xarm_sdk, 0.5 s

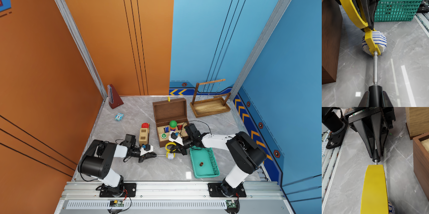R 203 -1 65, -20 85 -49, 94 2 -35, 10. L 188 110 34, -1 -92 -39, -100 1 0, 15. Camera -127 59 879, 65 1 -76, 0 -100 -1
right.set_servo_cartesian([202.8, -1.4, 64.9, -144.7, -53.2, 61.8])
right.set_gripper_position(90)
left.set_servo_cartesian([187.5, 110.0, 34.0, 179.7, -67.3, -90.3])
left.set_gripper_position(136)

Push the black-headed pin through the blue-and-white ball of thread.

right.set_servo_cartesian([203.0, -1.4, 65.0, -144.9, -53.3, 61.9])
right.set_gripper_position(0)
left.set_servo_cartesian([185.1, 110.3, 28.7, 179.9, -65.4, -89.6])
left.set_gripper_position(0)
